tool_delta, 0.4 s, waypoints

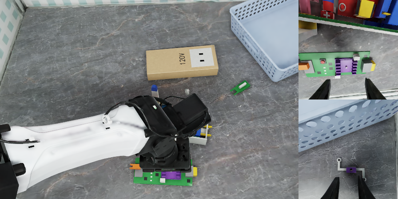R 475 681 403, -4 82 57, 100 2 5, 30. L -10 649 177, 11 99 -1, 99 -11 -4, 55. Camera 713, -8 88 47, 100 9 0

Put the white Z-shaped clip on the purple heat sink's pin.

R508505514498502500499 L500500500
